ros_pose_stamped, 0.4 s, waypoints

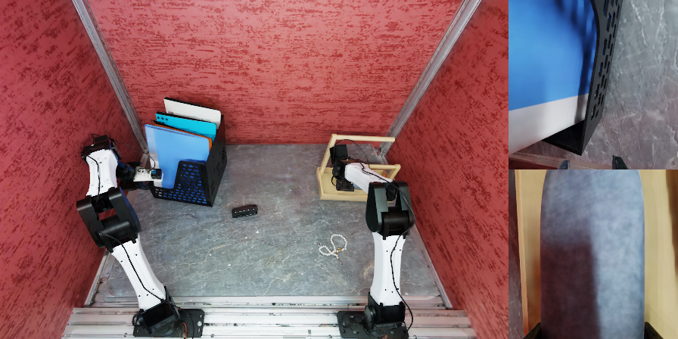R 530 -350 40, 39 -48 -79, -87 10 -49, 62. L 432 463 130, 26 -26 -93, -96 -1 -26, 28. Camera -110 66 895, 63 -1 -78, 0 -100 2
right_pose: {position: {x: 0.5298, y: -0.3504, z: 0.0398}, orientation: {x: -0.584, y: 0.743, z: -0.327, w: 0.002}}
right_gripper: {position: 0.0624}
left_pose: {position: {x: 0.4322, y: 0.4626, z: 0.1305}, orientation: {x: -0.686, y: 0.704, z: -0.185, w: 0.002}}
left_gripper: {position: 0.0280}

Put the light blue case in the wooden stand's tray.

right_pose: {position: {x: 0.5315, y: -0.3518, z: 0.0396}, orientation: {x: -0.583, y: 0.742, z: -0.330, w: 0.006}}
right_gripper: {position: 0.0208}
left_pose: {position: {x: 0.4322, y: 0.4626, z: 0.1302}, orientation: {x: -0.685, y: 0.704, z: -0.184, w: 0.002}}
left_gripper: {position: 0.0278}
